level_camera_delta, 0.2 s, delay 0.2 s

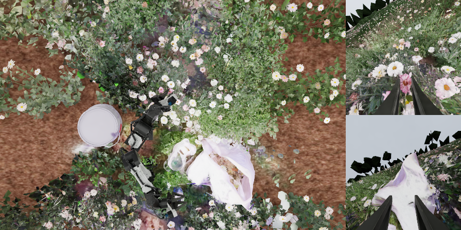R 103 1649 -511, 96 -19 21, 27 38 -88, 44. L 17 1491 91, 54 42 73, 65 33 -68, 22. Camera 2015, 2 100 -2, 100 -2 0

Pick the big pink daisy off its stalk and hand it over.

R500500500500500500500 L501498500501500499499
